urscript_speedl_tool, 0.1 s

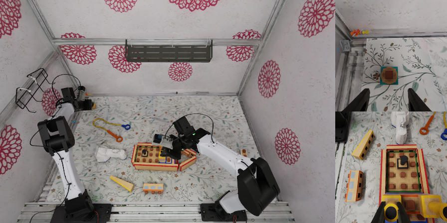R -33 740 355, -69 72 1, 5 3 100, 17. L -531 817 738, 3 70 71, 100 0 -4, 55. Camera 890, -1 77 63, 100 1 0

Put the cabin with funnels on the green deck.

speedl(in_tool([0.002, -0.006, 0.006, 0.00, -0.03, -0.02]), a=5) # right
rq_move(255) # right
speedl(in_tool([0.000, 0.013, -0.004, 0.00, 0.00, 0.00]), a=5) # left
rq_move(101) # left
